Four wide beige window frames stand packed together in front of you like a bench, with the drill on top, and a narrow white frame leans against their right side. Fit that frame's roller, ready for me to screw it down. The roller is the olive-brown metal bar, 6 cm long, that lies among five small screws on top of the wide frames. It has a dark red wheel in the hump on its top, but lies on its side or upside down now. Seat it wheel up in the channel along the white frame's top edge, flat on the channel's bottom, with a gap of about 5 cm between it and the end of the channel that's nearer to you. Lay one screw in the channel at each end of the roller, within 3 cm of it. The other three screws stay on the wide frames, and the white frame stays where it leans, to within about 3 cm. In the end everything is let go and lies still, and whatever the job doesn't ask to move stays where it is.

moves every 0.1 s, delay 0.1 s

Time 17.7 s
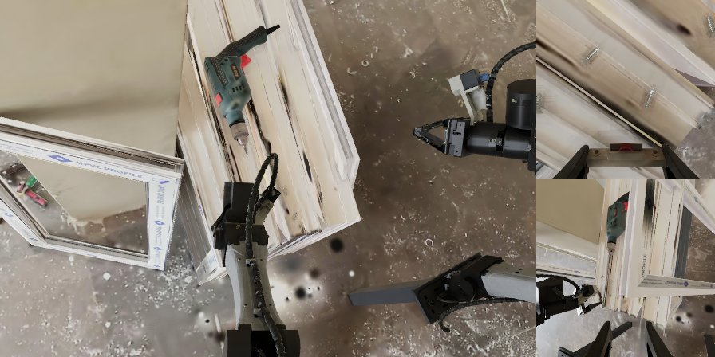C569 R612682332437571533578553534030 L543750297522594526578499437063

R460516495494494505500 L525452519516502482490
R461515494494495505500 L524455519516502482490
R461516492493494504500 L525455518516503481490
R461518490493494504500 L525456516516504481490
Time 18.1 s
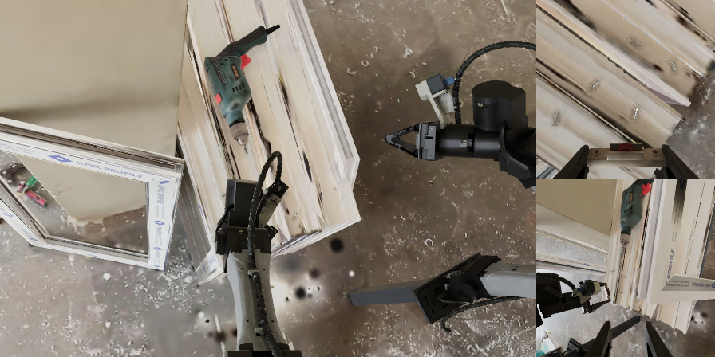C569 R600687329432569524572559536030 L548742300533588534578496437063

R463517490493494504500 L524458514516505482490
R463519487493494503500 L523456513517506482490
R462519485493494503500 L523453512517506481490
R465518484494495503500 L522453512517506482490
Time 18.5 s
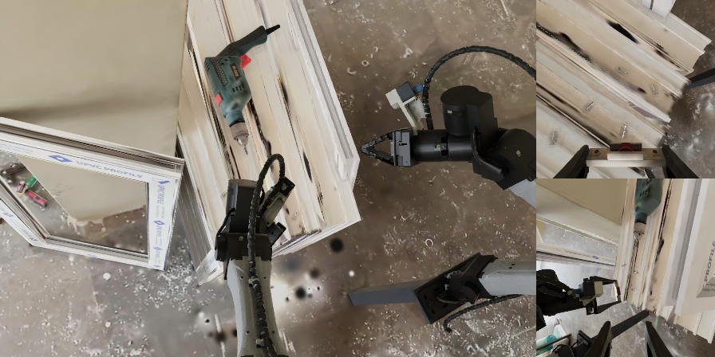C569 R591691326428568516568563537030 L552737302543581540576492435063

R465520482493495502500 L522451510517507482490
R467520482493495502500 L521451508518508482490
R468520482493495502500 L520452506517508482490
R478516488495497501500 L516459506515507486490
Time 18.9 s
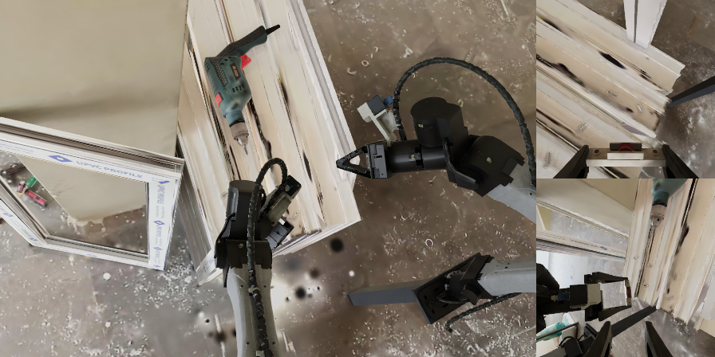C569 R579697318426567505563568537030 L558729303555569546572488431063

R482514490496498501500 L514460505514507487490
R483512491497498501500 L513461504513507488490
R483514489497497500500 L512462502513506489490
R484515490496497499500 L511462502513506490490
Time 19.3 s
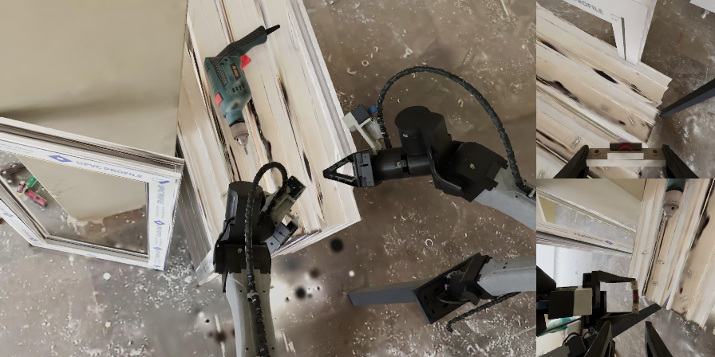C569 R574699314424565501561570537030 L560725304563561548569486429063

R489513494497499499500 L509466502511505492490
R491512495 L508467503511505492490
R492511495498499499500 L508469502510505493490
R491511495 L508469501511506493490
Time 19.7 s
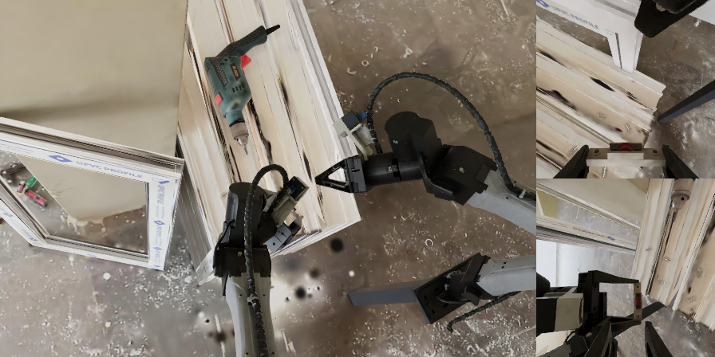C569 R571701312424565498560571537030 L562722304566557549567486427063

R491512495 L508469500511506493490
R493513496 L507470500510505493490
R494513497498499498500 L506470500510505494490
R494513498 L506470501510505494490
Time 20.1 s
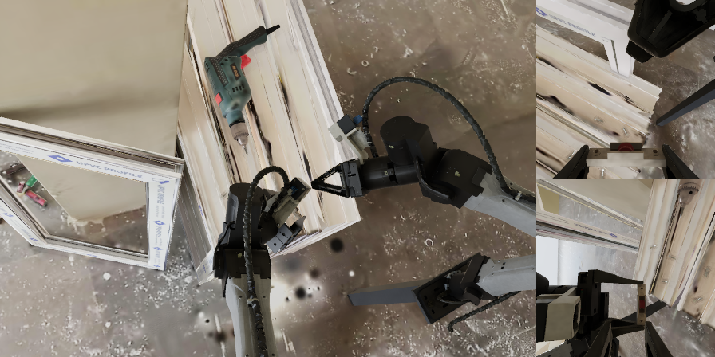C569 R569702310423564497559572537030 L563720303568554549565485426063

R495512499 L506471501510505494490
R495511499 L505473501509504495490
R496510499 L504474501509504495490
R497510499 L504475501508504495490
